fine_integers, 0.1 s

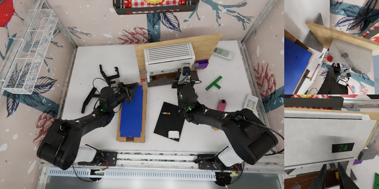R 418 -127 181, 100 -1 -5, -1 -100 0, 26. L 360 103 142, 71 -68 -21, 33 6 94, 0. Camera 0 5 853, 39 8 -92, 3 -100 -8
41819,-12659,18103,22748,-104,21536,2600,35957,10283,14160,15420,9280,3825,0

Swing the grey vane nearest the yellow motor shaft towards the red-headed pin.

42266,-12117,17874,22815,32,21684,2600,35930,10336,14081,15442,9305,3818,0
